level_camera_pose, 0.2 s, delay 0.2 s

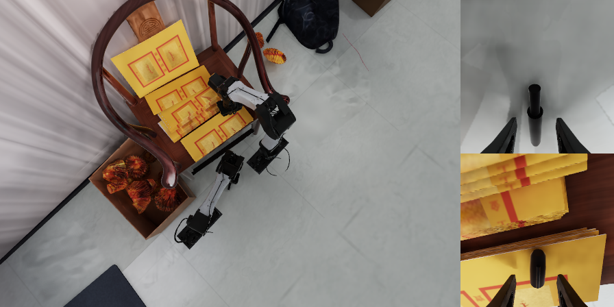R -1 1097 403, 1 100 -2, 92 0 40, 45. L 4 1584 113, 1 97 -23, 97 -7 -24, 44. Camera 1602, 0 98 18, 100 0 0
R500774351501600498592500540045 L501896278501597477597493476044

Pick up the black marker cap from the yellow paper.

R499776352500600500592500539044 L501897278501597476597493477044
